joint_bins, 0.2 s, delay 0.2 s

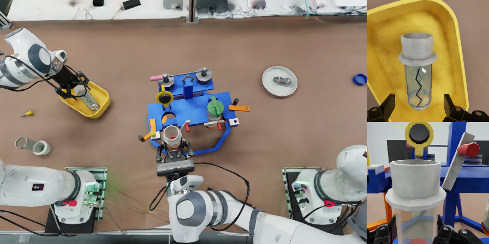R joints 135 38 -43 -114 -68 118 138, 180 87 208, 97 14 -18, 15 -99 1, 54. L joints -2 7 9 -139 -18 134 -23, 433 542 95, -16 -20 -97, 68 -73 3, 72. Camera -14 30 934, 33 2 -94, 0 -100 -2

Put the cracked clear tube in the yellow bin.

128 128 128 128 128 128 128 42 128 126 128 128 129 126 128 215
